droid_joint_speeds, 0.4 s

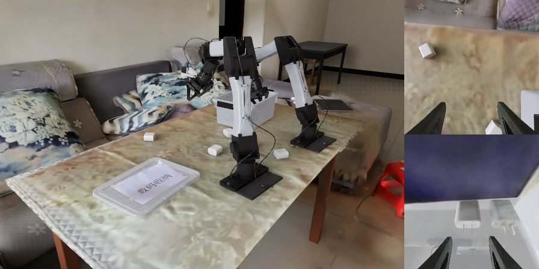R joints -9 116 90 -85 6 -15, 290 -291 80, -37 -5 -93, 13 -99 0, 52. L joints -28 104 95 -56 -18 -34, 408 75 182, 50 9 -86, 18 -98 0, 70. Camera -533 988 553, 64 -66 -39, -71 -70 0

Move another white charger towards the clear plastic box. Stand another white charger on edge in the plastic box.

[0.04, -0.15, 0.16, -0.11, -0.02, 0.03, 0.46, 0.28, 0.26, 0.41, -0.26, 0.05, -0.05, 0.22]
